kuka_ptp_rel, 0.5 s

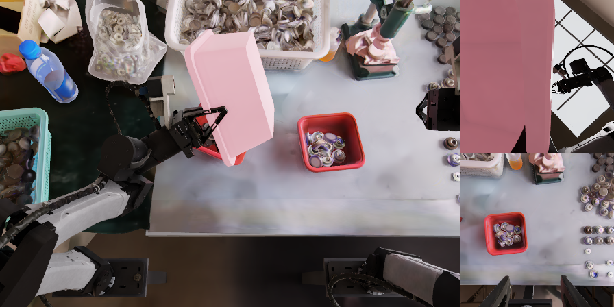R joints -12 78 97 -84 -5 -11, 276 -352 310, 44 0 -90, 1 -100 0, 52. L joints -32 85 29 74 31 -57, 284 29 293, 41 -87 27, -69 -11 71, 9. Camera -2 9 863, 34 0 -94, 0 -100 -1

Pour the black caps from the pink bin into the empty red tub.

L: PTP_REL {A1 0.01, A2 -0.69, A3 0.17, A4 -1.40, A5 0.15, A6 0.43}
L: GRIP(0.0)
